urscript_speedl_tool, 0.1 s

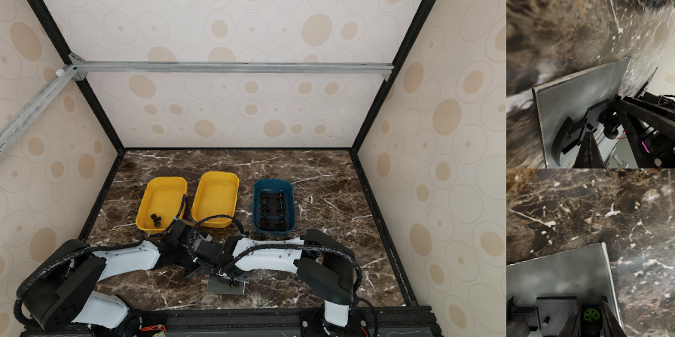R -38 837 272, 5 97 23, 97 1 -26, 20. L -110 840 272, 75 66 -9, 66 -73 14, 0. Camera 866, 1 76 65, 100 -2 0

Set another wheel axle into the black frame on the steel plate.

speedl(in_tool([0.002, 0.000, 0.005, 0.00, 0.00, 0.00]), a=5) # right
rq_move(213) # right
speedl(in_tool([-0.003, -0.021, 0.001, 0.07, 0.03, -0.05]), a=5) # left
rq_move(255) # left
